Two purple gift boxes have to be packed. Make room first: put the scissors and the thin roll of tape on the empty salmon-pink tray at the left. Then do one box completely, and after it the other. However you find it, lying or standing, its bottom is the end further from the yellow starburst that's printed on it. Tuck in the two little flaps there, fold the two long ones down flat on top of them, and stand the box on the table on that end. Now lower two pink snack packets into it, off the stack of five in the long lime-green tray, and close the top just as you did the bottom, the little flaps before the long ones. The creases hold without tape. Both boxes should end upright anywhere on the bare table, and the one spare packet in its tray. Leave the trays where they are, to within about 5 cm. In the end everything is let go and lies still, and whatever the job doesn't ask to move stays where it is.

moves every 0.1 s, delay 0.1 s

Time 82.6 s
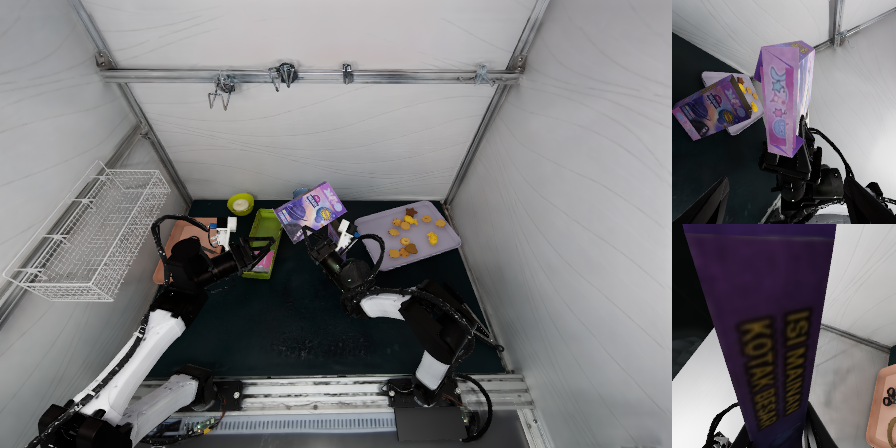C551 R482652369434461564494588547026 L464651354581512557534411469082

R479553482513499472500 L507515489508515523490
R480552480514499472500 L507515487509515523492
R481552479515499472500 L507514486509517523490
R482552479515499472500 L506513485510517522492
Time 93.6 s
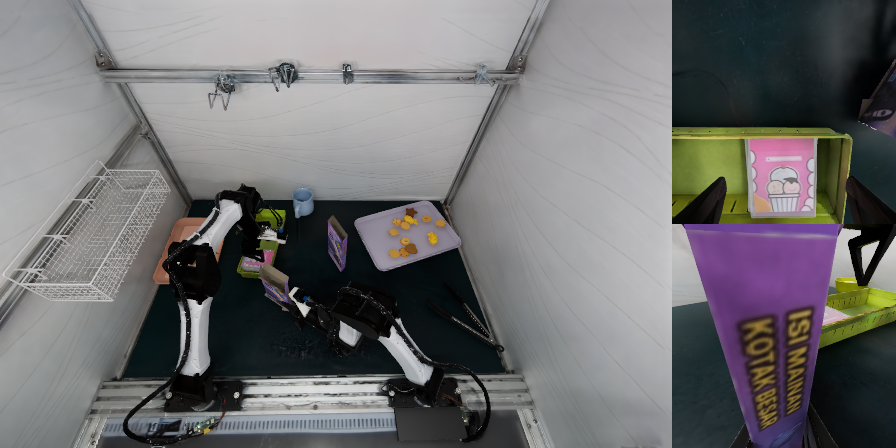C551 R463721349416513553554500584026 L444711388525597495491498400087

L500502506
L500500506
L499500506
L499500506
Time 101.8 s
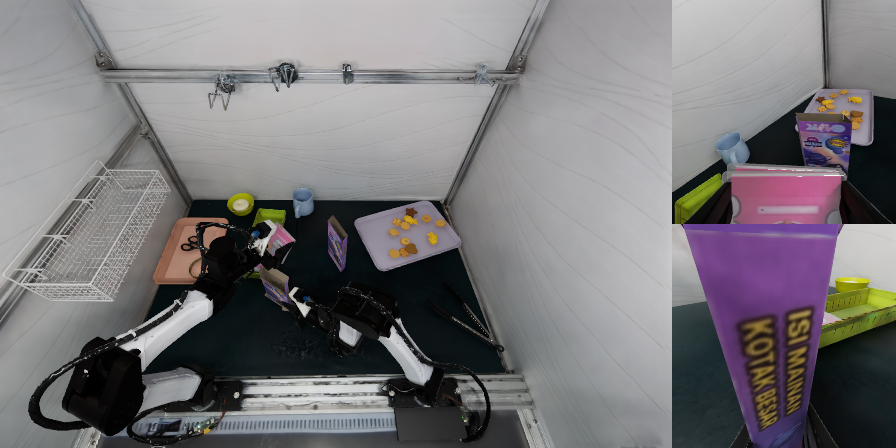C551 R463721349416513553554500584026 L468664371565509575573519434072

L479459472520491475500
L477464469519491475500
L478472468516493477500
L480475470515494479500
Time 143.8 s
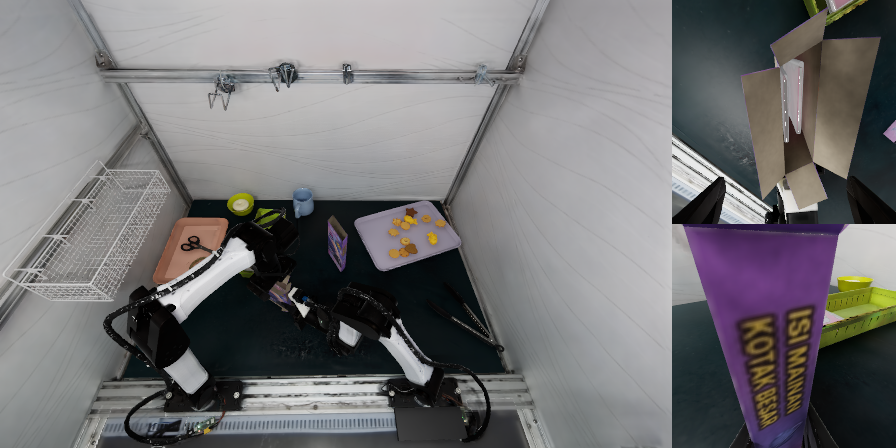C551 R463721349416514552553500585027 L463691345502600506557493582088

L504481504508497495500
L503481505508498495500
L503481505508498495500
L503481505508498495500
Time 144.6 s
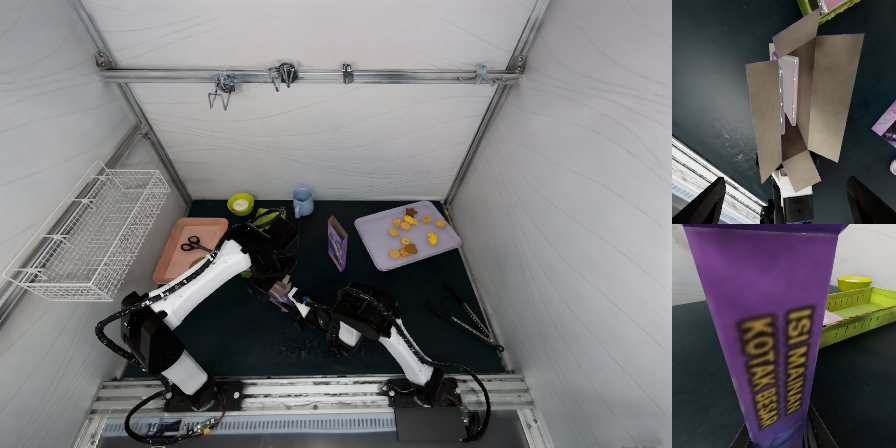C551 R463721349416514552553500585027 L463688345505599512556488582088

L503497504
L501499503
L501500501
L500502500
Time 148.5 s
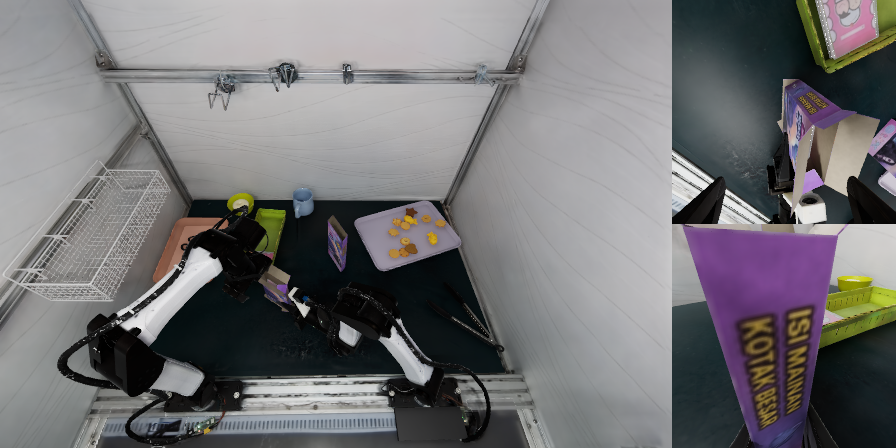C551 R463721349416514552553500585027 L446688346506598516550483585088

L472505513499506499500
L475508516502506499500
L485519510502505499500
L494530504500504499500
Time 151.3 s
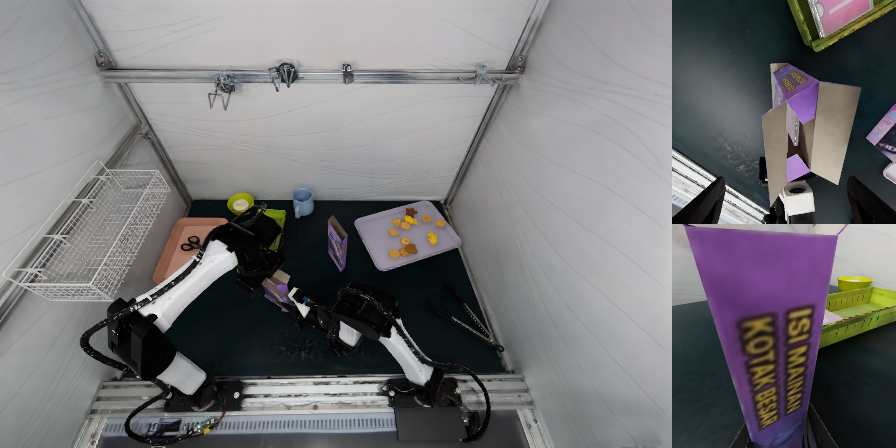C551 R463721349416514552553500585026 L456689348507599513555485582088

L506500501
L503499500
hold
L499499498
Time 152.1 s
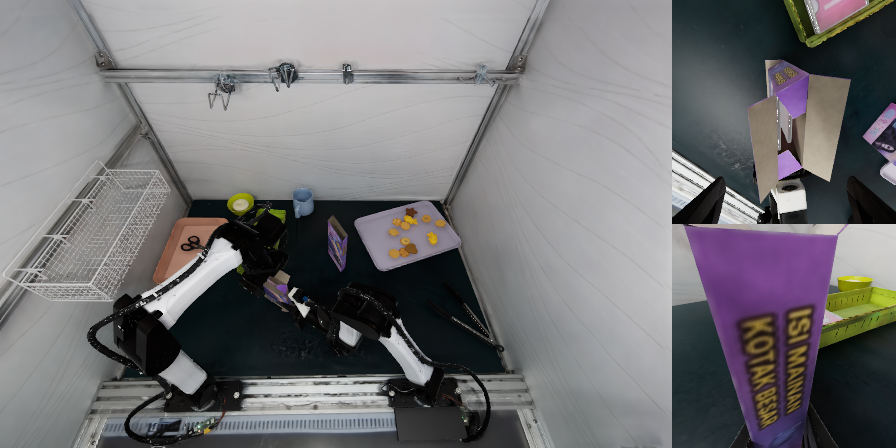C551 R463721349416514552553500585026 L458688349507599513554485583088

hold
hold
hold
hold
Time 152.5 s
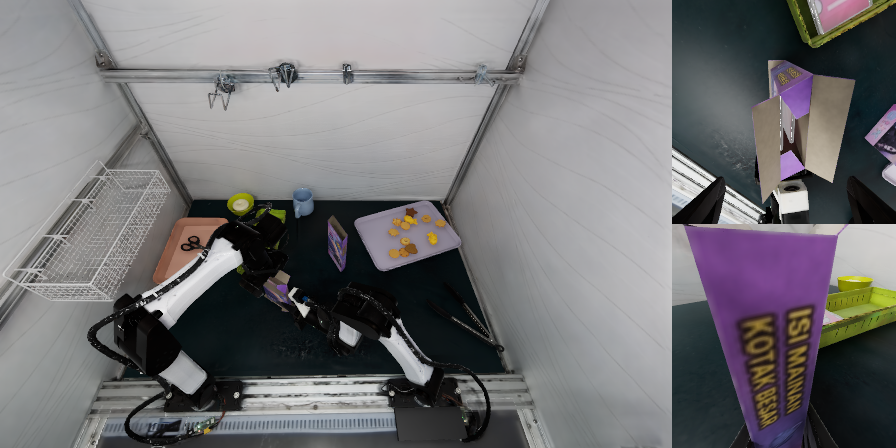C551 R463721349416514552553500585026 L458689348506599513554486583088

L504502511502500498500
L507504521503500497500
L504514525504500497500
L501521524504501497500
L495527514503501498500
L493531504500501499500
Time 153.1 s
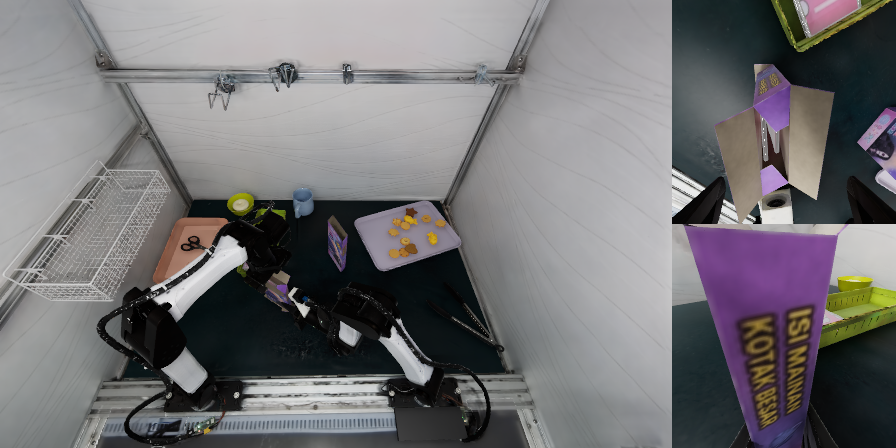C551 R463721349416514552553500585026 L459692353507599515553484583088

L493523496499501500500
L493511493499501500500
L489498487
L484490480
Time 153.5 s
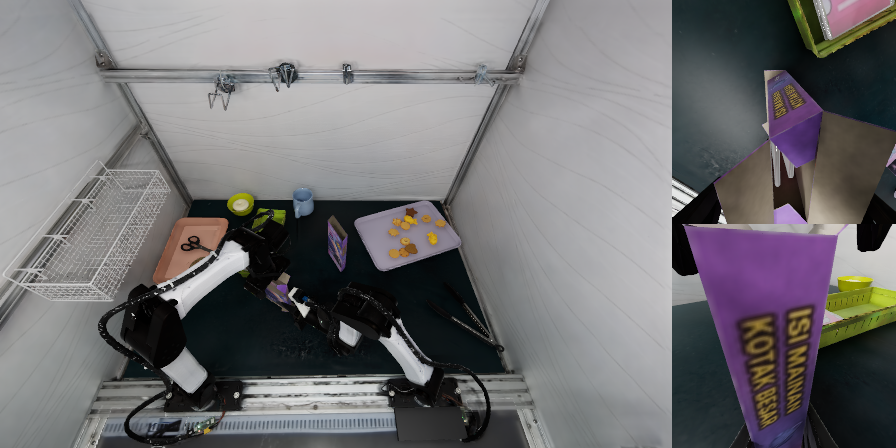C551 R463721349416514552553500585026 L457700351504599511554488583088

L483488478502501498500
L483489479
L485496482501500498500
L486501485
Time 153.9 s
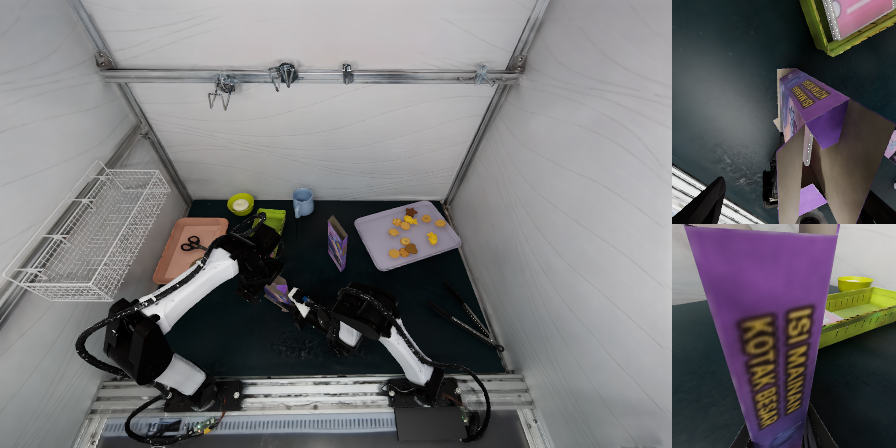C551 R463721349416514552553499585026 L454697346506599514554485583088

L490506489501501498500
L494508495
L495513496
L495517496500501499500
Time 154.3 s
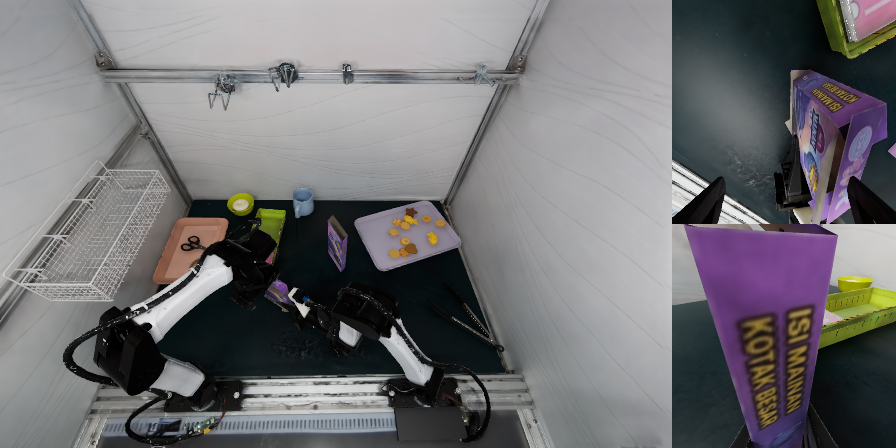C551 R463721349416514552553499585026 L451699343505599513554486583088

L496513497
L496510497
L496509497
L496509497
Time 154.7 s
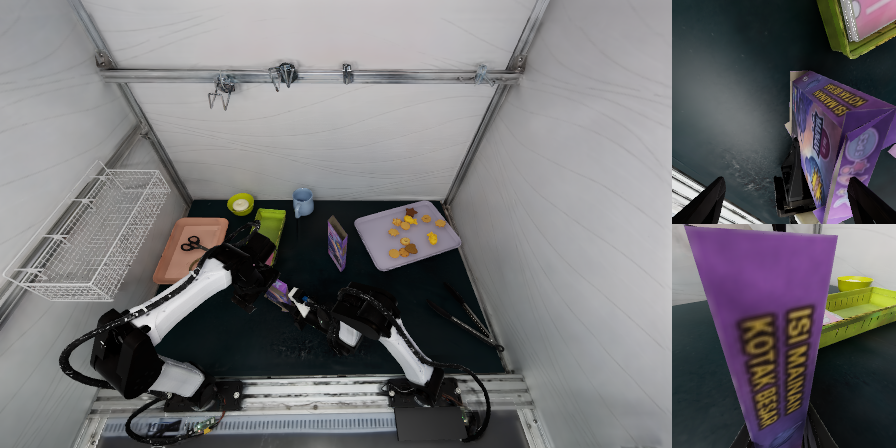C551 R463721349416514552553500585026 L451700343506599515554484583088

L493498492496500501500
L491487487494500503500
L497475497496500502500
L504466508499500500500
L514478524
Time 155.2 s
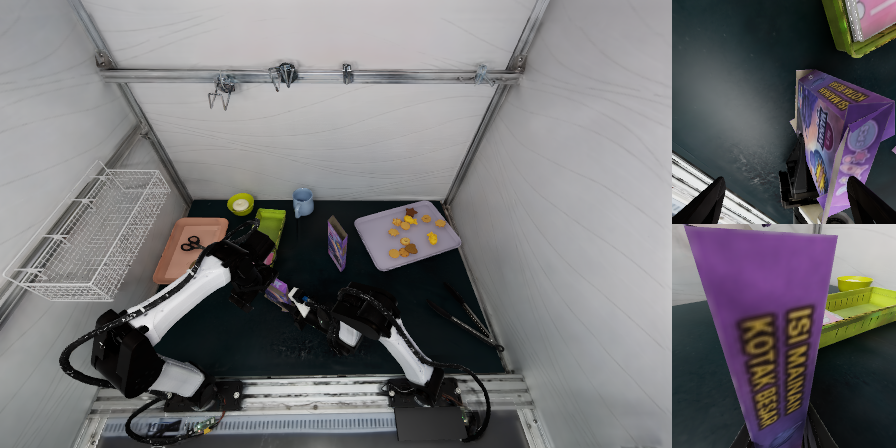C551 R463721349416514552553500585026 L451696342505599513554486583088

L517496529501500498500
L515507524
L510507516499500499500
L508500511500500499500
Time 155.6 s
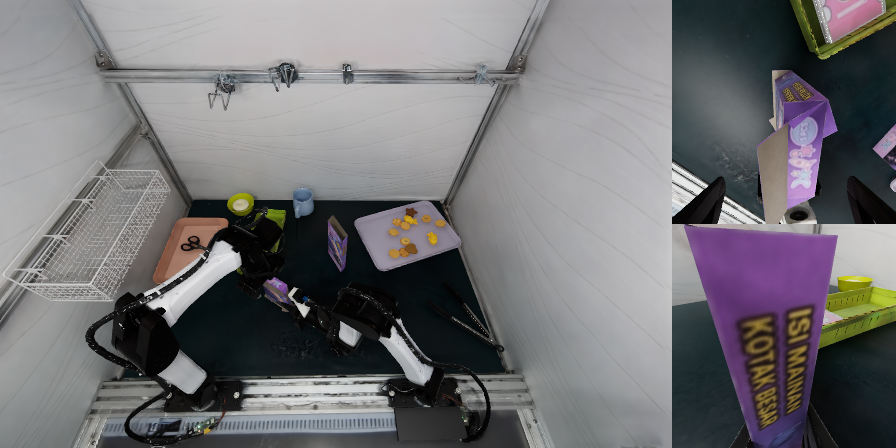C551 R463721349416514552553500585026 L455695350505599512554488583088

L511491516
L515486521
L517488524
L516492523
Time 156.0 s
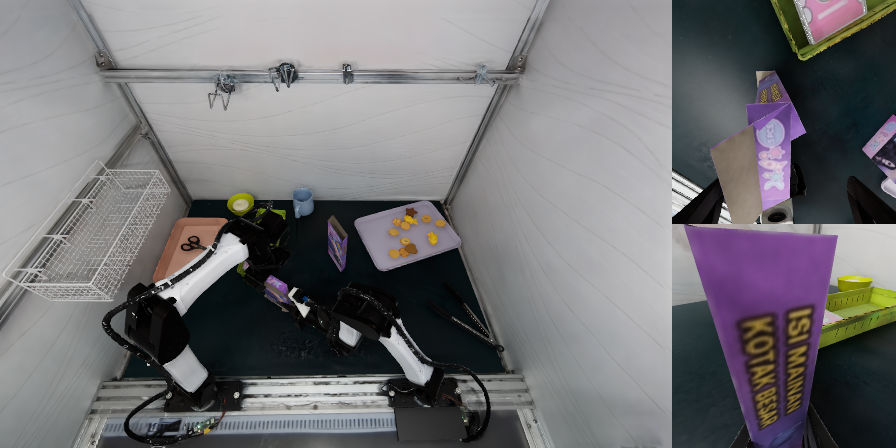C551 R463721349416514552553500585026 L459693356505599513554487583088

L513496520501500499500
L512498518501500498500
L510503514503500497500
L509507513503500497500
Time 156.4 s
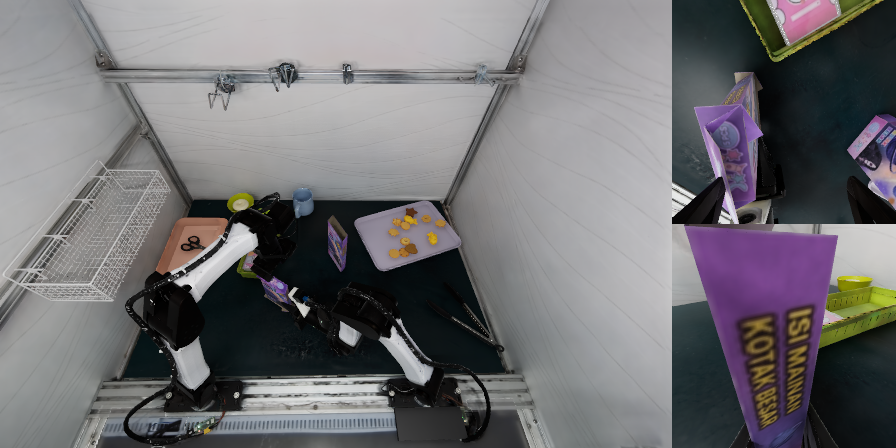C551 R463721349416514552553500585026 L462693362505599513554486583088

L505515506502500498500
L501523500499500500500
L500520499
L502510501
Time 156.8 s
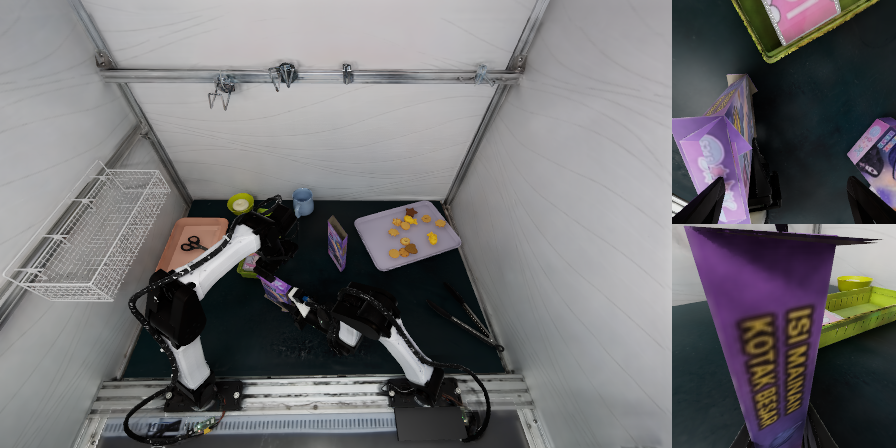C551 R463721349416514552553500585026 L463696363506599514554486583088

L498499495497500501500
L495487489495500502500
L495475486496500501500
L496465484499500500500
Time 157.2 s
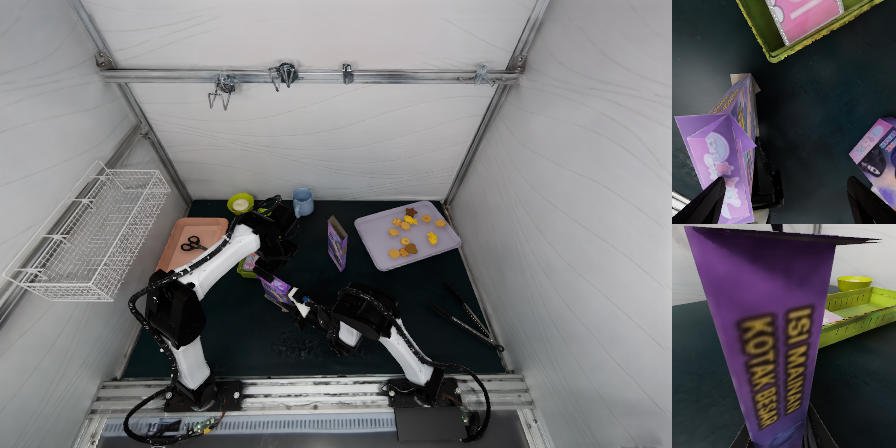C551 R463721349416514552553500585026 L463695362505599512554487583088

L493469473
L490474464501500498500
L487477461502500498500
L489482471502499498500
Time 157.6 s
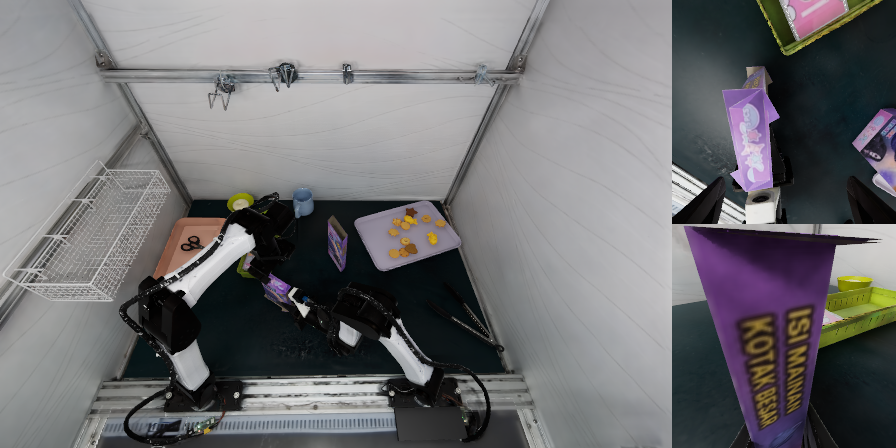C551 R463721349416514552553500585026 L461688356505599512555488583088

L492489478
L494497481
L494500481
L495496483
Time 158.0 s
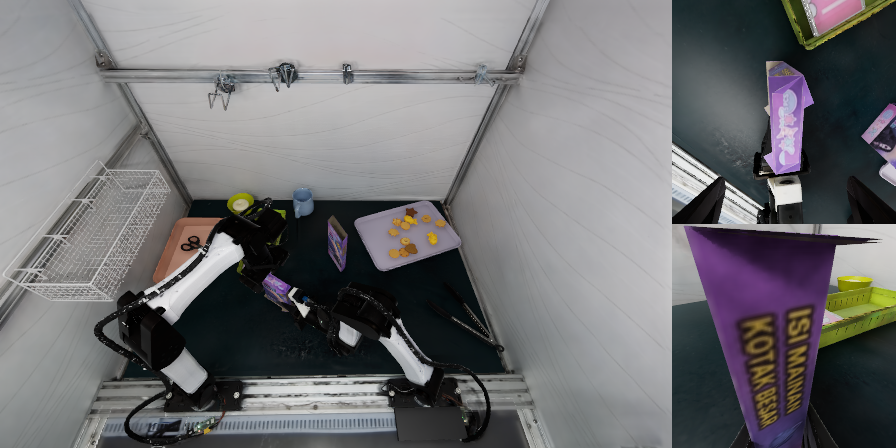C551 R463721349416514552553500585026 L458686349505599511555488583088

L497493487503500498500
L497493489503500498500
L497494490503499498500
L497495490503499498500
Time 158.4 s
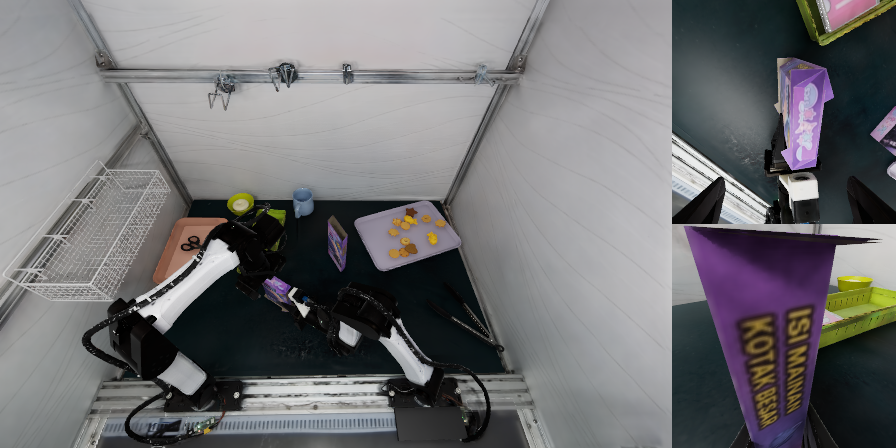C551 R463721349416514552553500585026 L457686345505599511555488583088

L498495490503499498500
L499494494503500498500
L500494497503500498500
L500495499
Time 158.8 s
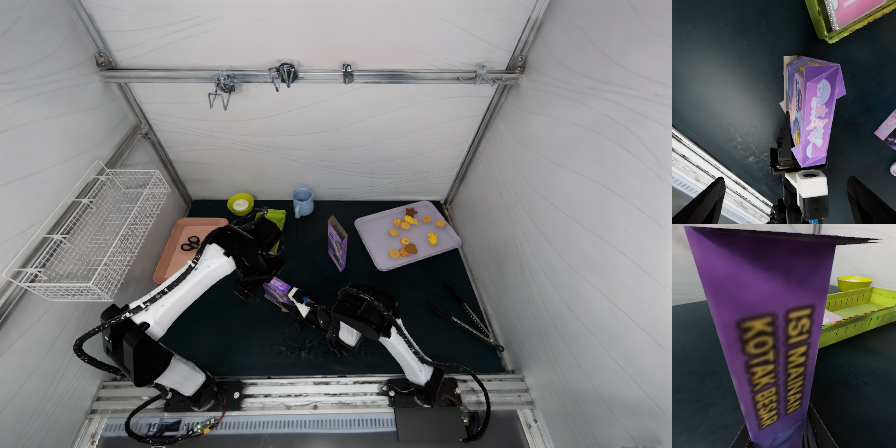C551 R463721349416514552553500585026 L456686342505599511554488583088

L500496499
L500496499
L500495499
L500495499
L501496500
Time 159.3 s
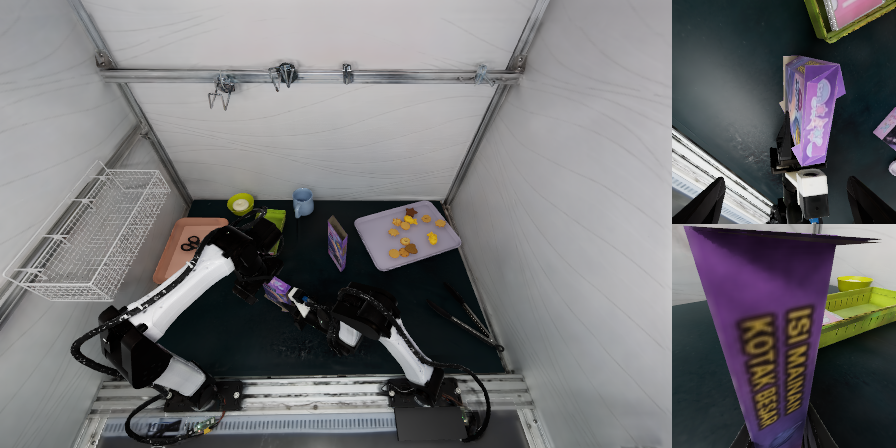C551 R463721349416514552553500585026 L456685342506599512554486583088

hold
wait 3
L501495502503500499500
L502489503506500497500
L503476504512500492500
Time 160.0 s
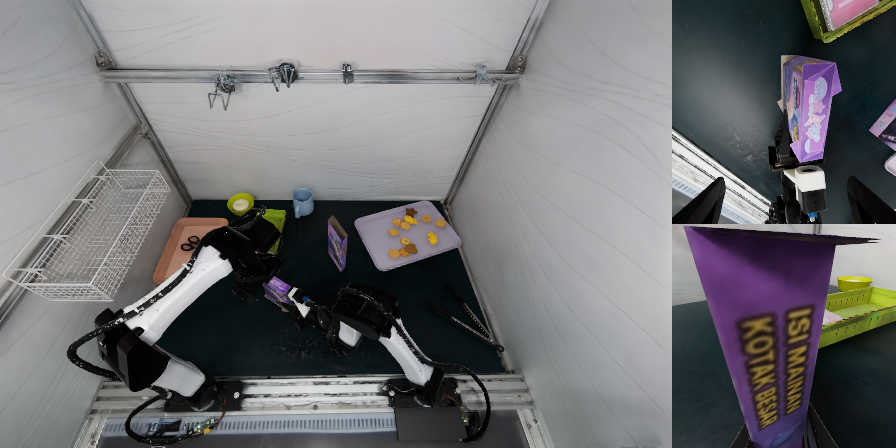C551 R463721349416514552553500585026 L456684342507599514554484583088

L503464505517500489500
R500498500499500498500 L503455505520500486500
R501496499498500496500 L504452506522501485500
R501496499498500496500 L505466507516501489500
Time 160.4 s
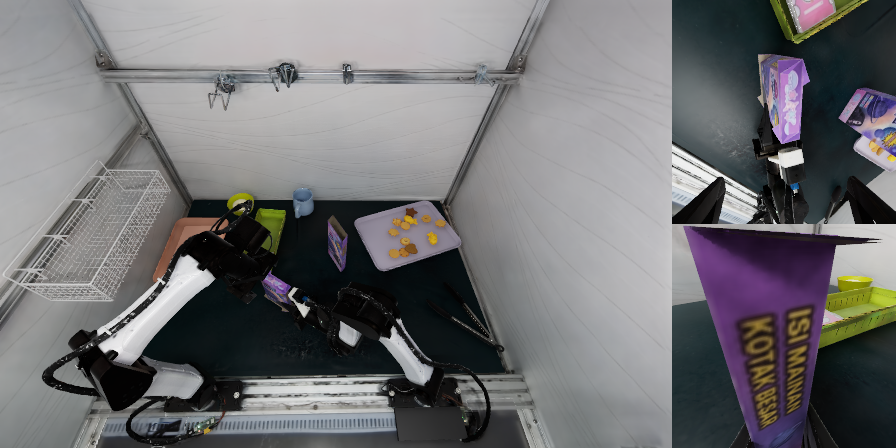C551 R463721349416515552553500585026 L456674342517594530551465578088

R492488498498498497500 L507468509516502489500
R483481496499497499500 L508467510518504489500
R470477496500495501500 L509467510519506488500
R458474494501494503500 L509467509520508488500
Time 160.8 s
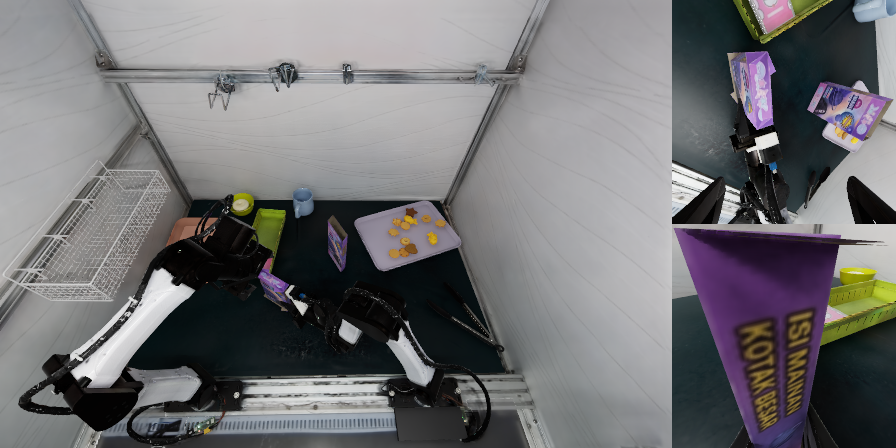C551 R461720349417522551553500585026 L457664343527585544547448571088

R452470493503493506500 L509470509519509489500
R449467493503492507500 L511474509518511491500
R449466495504492509500 L511476510518512491500
R448466497504493510500 L510475510518512491500
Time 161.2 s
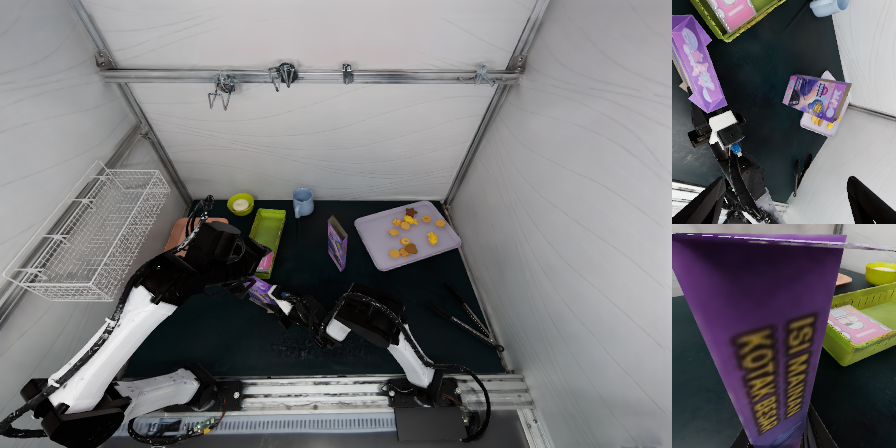C551 R449719347415527545547500588026 L458657343537574555546433558088

R447468496505493511500 L510474509519512491500
R446469496505492511500 L510472509520513491500
R445469496505492511500 L511471508520513491500
R446470496505492511500 L510470508521513491500
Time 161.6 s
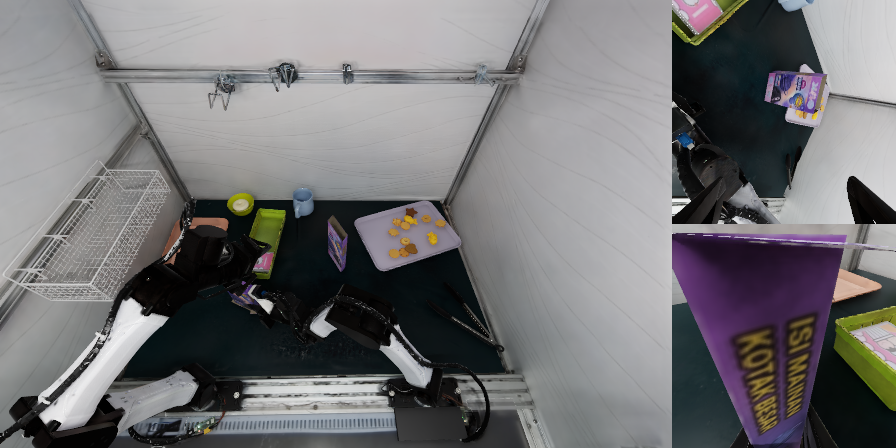C551 R434719346412528539541500591026 L459653345546564561546423545088

R446471495505492511500 L511469508522514491500
R447473494505493511500 L510469507522514491500
R448473494505493512500 L510466507525515491500
R450474494506493513500 L510462506527516490500
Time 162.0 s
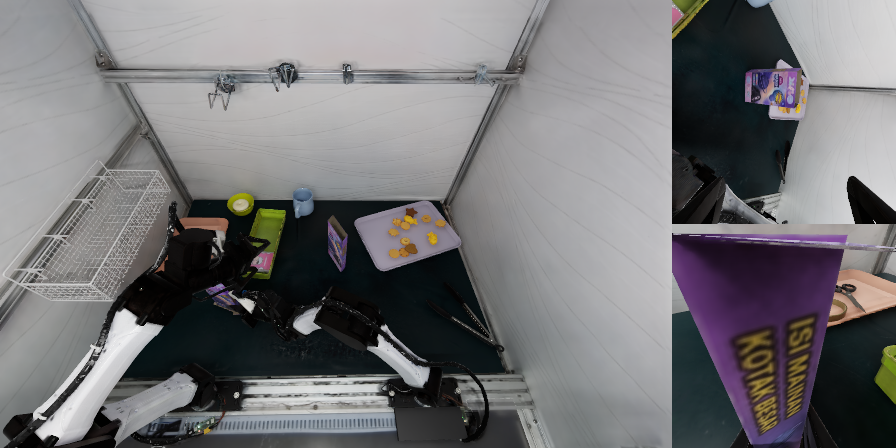C551 R419720345410528534535501594026 L459649346556551565544415529088

R463473495506495512500 L510466505523514492500
R474475496506496513500 L510463503525515492500
R481476496506497513500 L510461503527516492500
R483482497506497514500 L507460502530517491500
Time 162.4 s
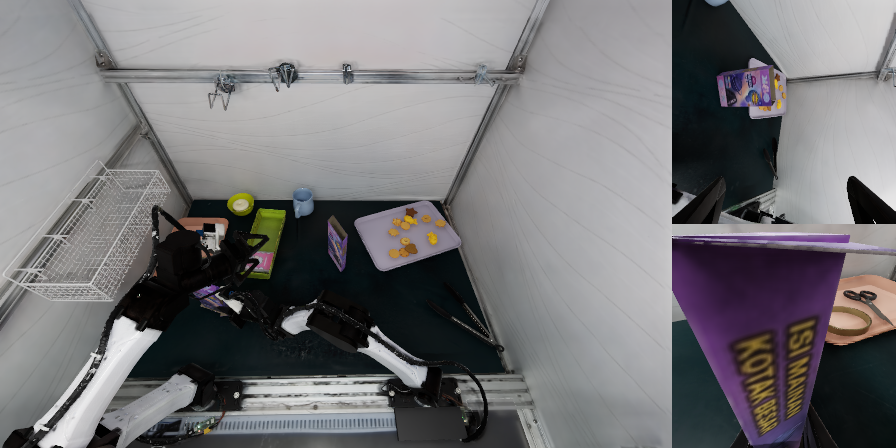C551 R411721344408526530532501595026 L460644347565537566540409511088

R486487497506498513500 L507457501533517491500
R489485496506498512500 L508461499528515493500
R491489496505498510500 L507464498525513494500
R492493496504498509500 L505467498522511495500
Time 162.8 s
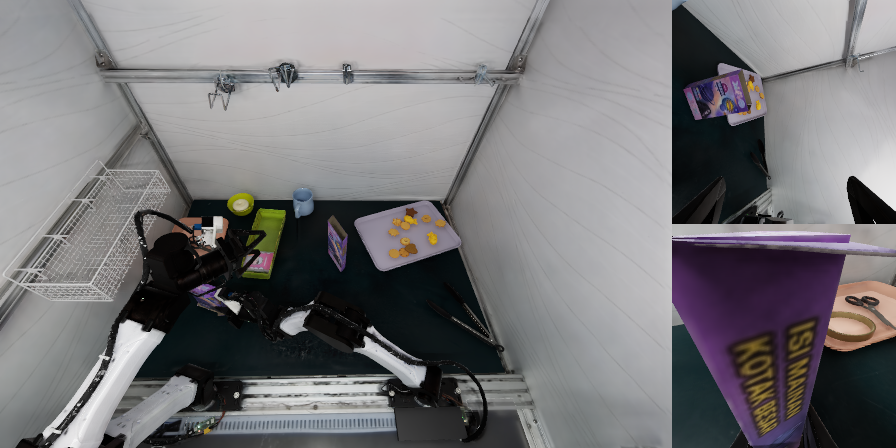C551 R409721345407522530531501595026 L461639349574519565533406490088

R493496496503498508500 L503473499520509496500
R494498495503498507500 L502476498518508497500
R495498495503498506500 L502481499515507498500
R495499495502498505500 L500485500512505498500
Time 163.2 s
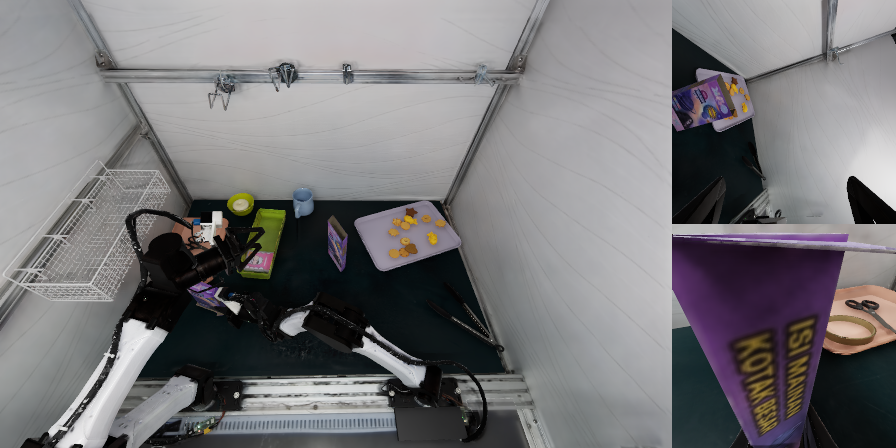C551 R408721345407519530531500595026 L461636349578510562529406479088

R495499495502498505500 L499490502509503499500
R495498495502498505500 L499492502508503499500
R495498495502498505500 L500491501507503499500
R495499495502498505500 L500490501507503499500
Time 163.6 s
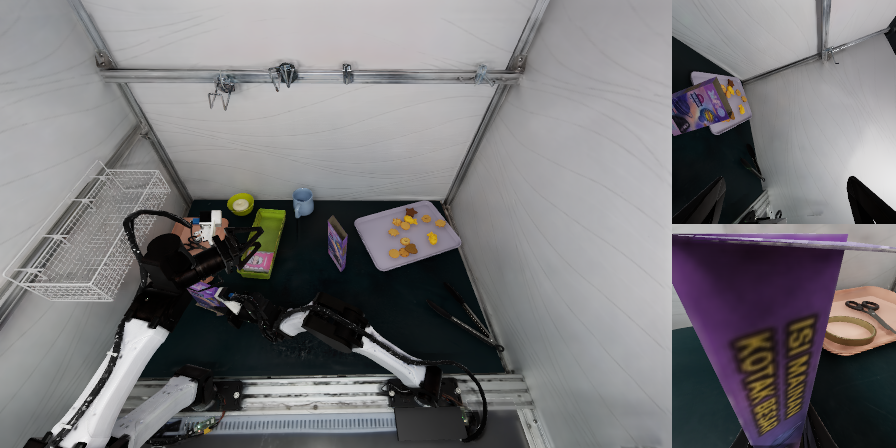C551 R408721345407518530531500595026 L460636350578508562527407477088

R496499495502499504500 L501489500507503500500
R497499496501499503500 L501489500507503500500
R498499496 L501490500507503500500
R498499496 L501489500507503500500
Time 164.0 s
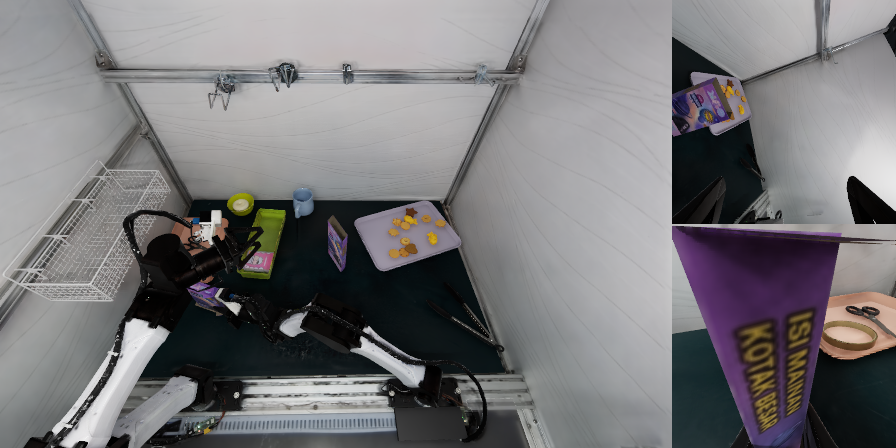C551 R407721345406515530531500595026 L461636350579507561527407476088

R499499496 L500490500506502500500
R499499496 L500492500505501500500
R499499497 L500493499504501500500
R499499497 L500495499
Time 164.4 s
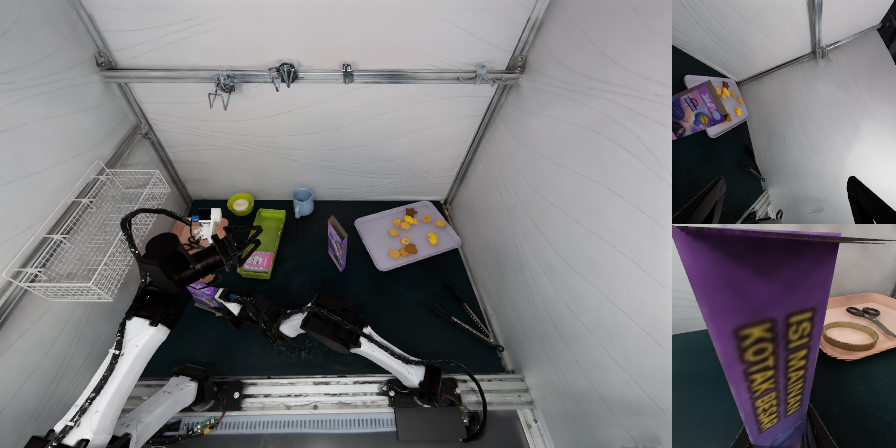C551 R407721344406514530530500595026 L461634350580505560526408472088

L500497500
hold
hold
hold
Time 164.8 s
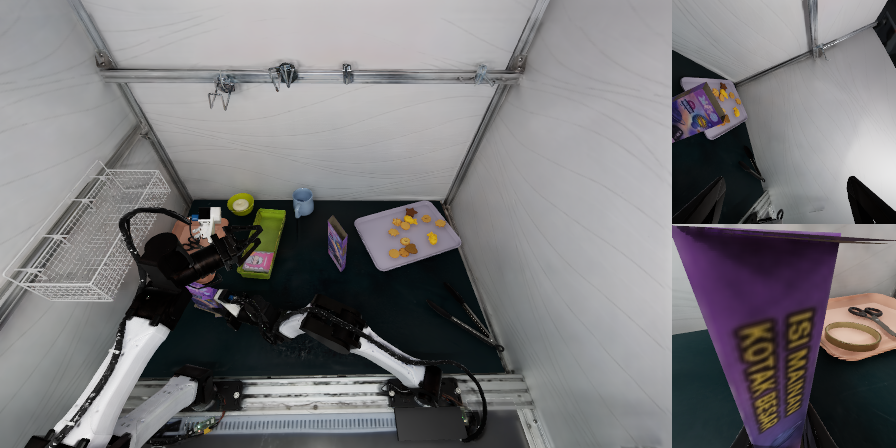C551 R407721344406514530530500595026 L461633350580503560526408470088

R500497501500500500530
R500495501501500500530
R507485500502500503526
R515471503503501506508
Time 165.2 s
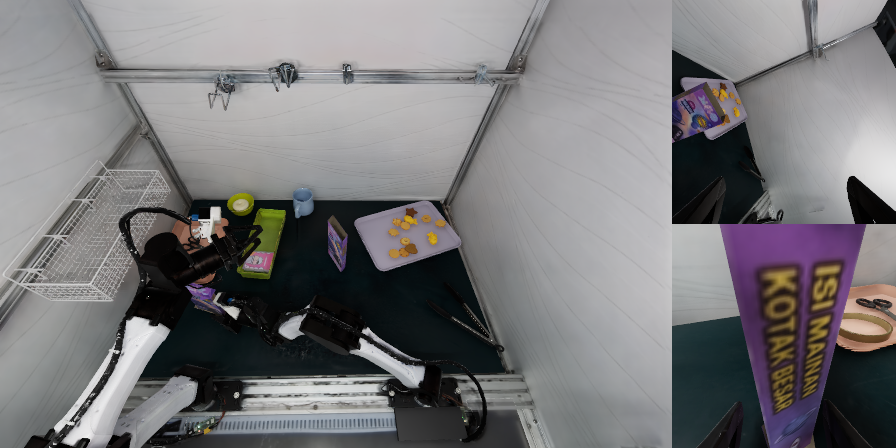C551 R407725341406519527528501596056 L461633350580503560526408470088

R528461505504503508510
R536450505503505509506
R535446508503506510500
R536444515503509509500
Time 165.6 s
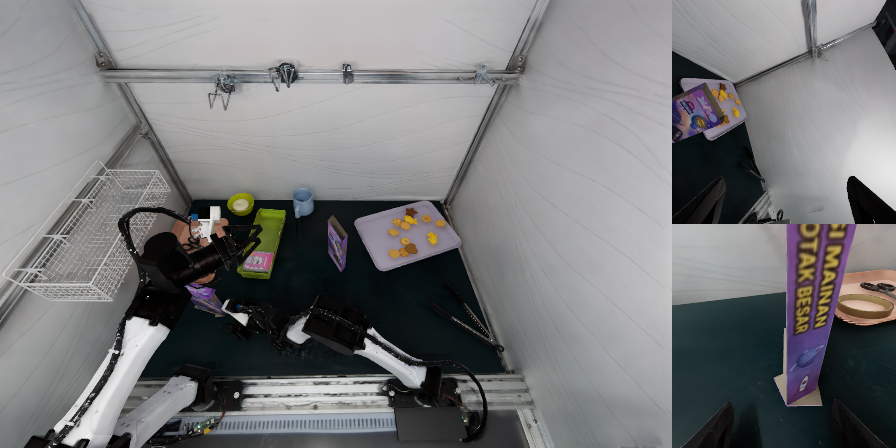C551 R416728336406524525526500596068 L461633350580503560526408469088

R537441522503512509500
R540439526504514509500
R527439529505513511500
R515443528505512512500
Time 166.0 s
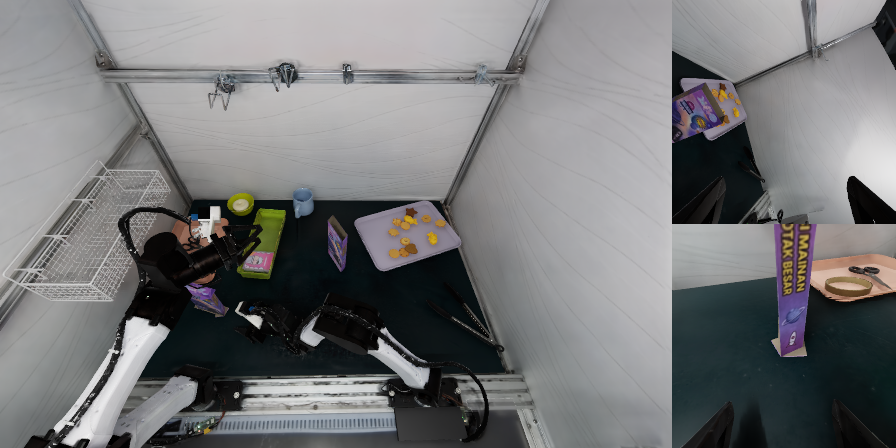C551 R428726335409531529530500595068 L461633350580503560526408469088

R520448528504513511500
R533452528503516508500
R543450531503519506500
R533448532504518507500
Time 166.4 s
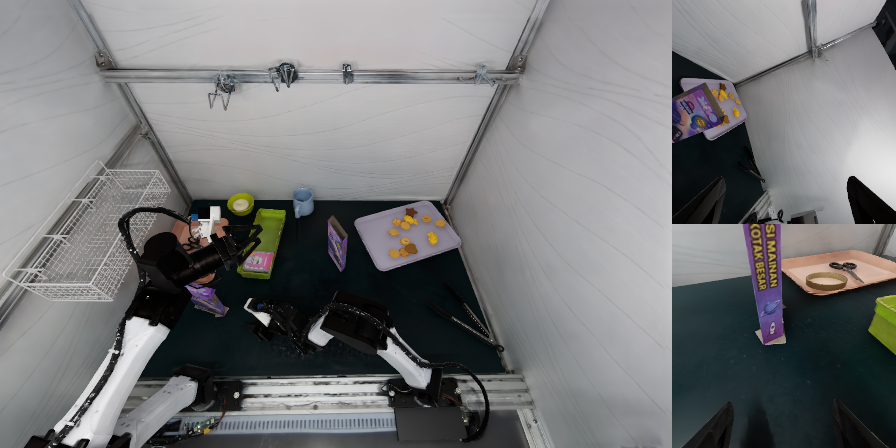C551 R436725337412533535537500593068 L461633350580503560526408469088

R534451530504518507500
R539457527503519506500
R548463526502520504500
R538462526502518505500
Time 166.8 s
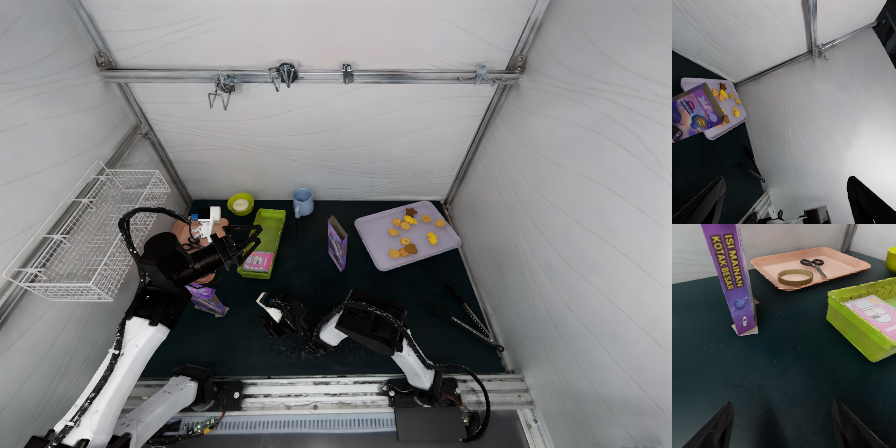C551 R447721340419537545548499588068 L461633350580503560526408470088

R537461526503518506500
R540462525503519506500
R548466524503520505500
R537466523504517506500
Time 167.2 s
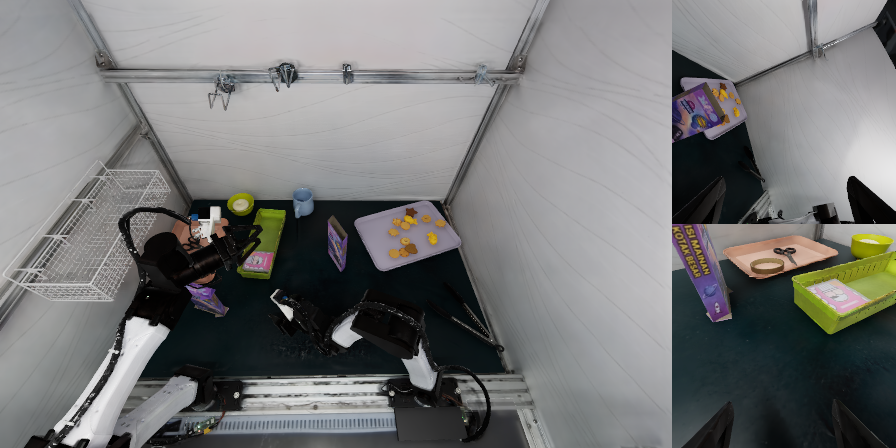C551 R459719342426541553558497582068 L461633350580503560526408470088

R537466524504517507500
R540467524504517507500
R548469523504519506500
R550468526504520507500
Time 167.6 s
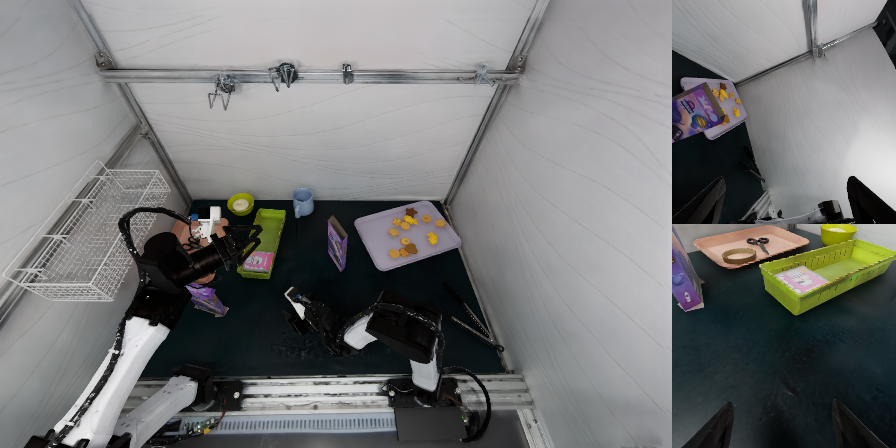C551 R471719344434545561566496575068 L461633350580503560526408470088

R550469526505519508500
R548470526505518508500
R547470528505517510500
R544468530506515511500
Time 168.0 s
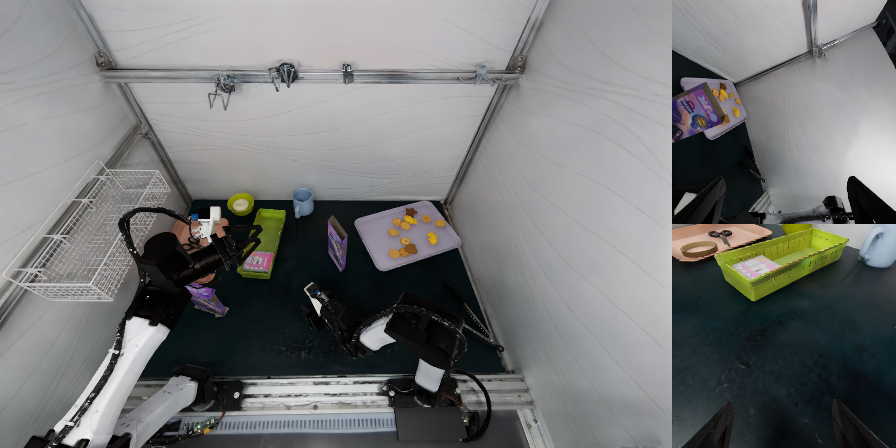C551 R486718348443546568575496566068 L461633350580503560526408470088

R540468530507513512500
R537465532509510513500
R533461534511508515500
R531457536513506515500
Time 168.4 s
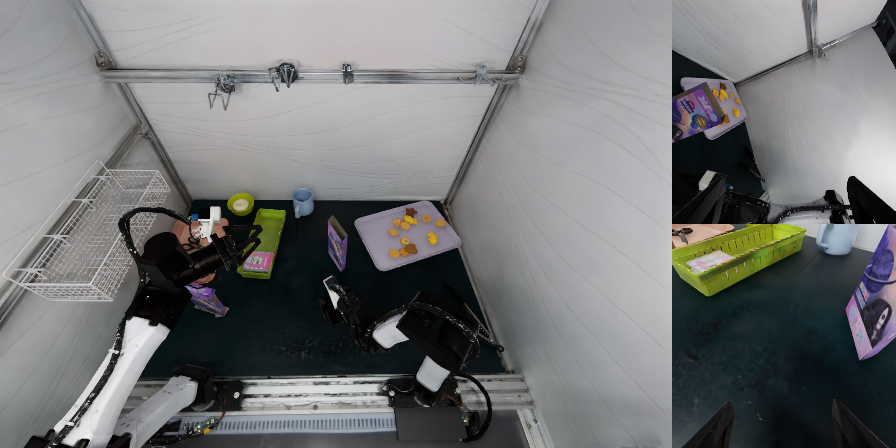C551 R500719354451547573583498556068 L461633350580503560526408470088

R527456536515504514500
R523456534517502513500
R519457531517501511500
R516462527516501509500
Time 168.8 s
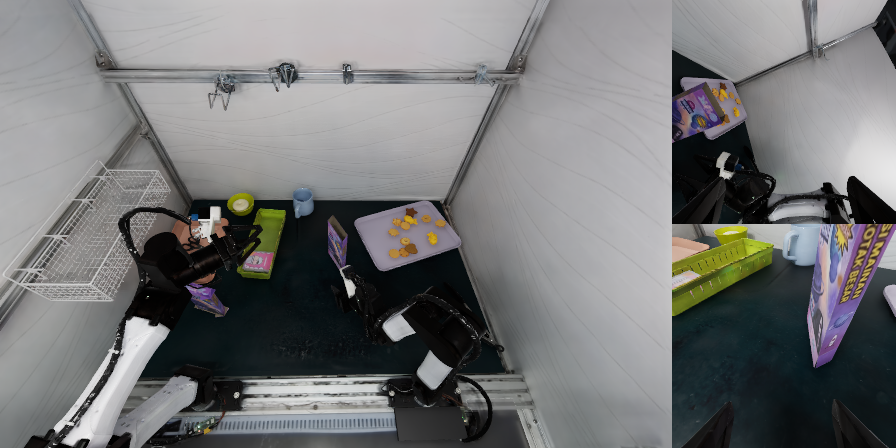C551 R510717362453542578586501551068 L461633350580503560526408470088

R511467520514500507500
R510471517512502506500
R511472516511503505500
R513474516511504504500
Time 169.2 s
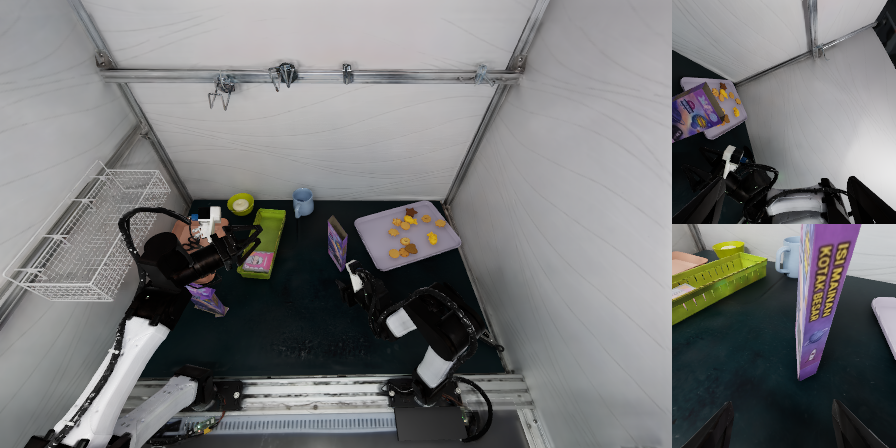C551 R513714367451537579585502552068 L461633350580503560526408470088

R514475517511505503500
R513475517511505503500
R513475516510505503500
R513474517510505504500
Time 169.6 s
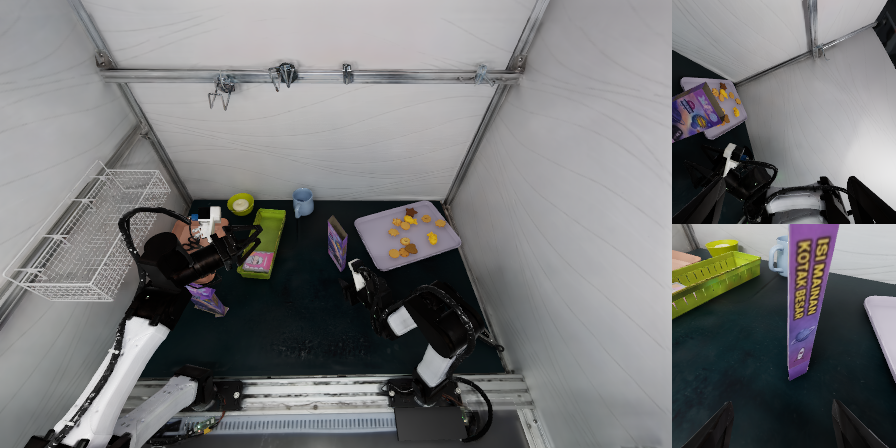C551 R516715369453537580586501550068 L461633350580503560526408470088

R512474516510505504500
R509474514511504504500
R506473513511504504500
R505472513511503504500
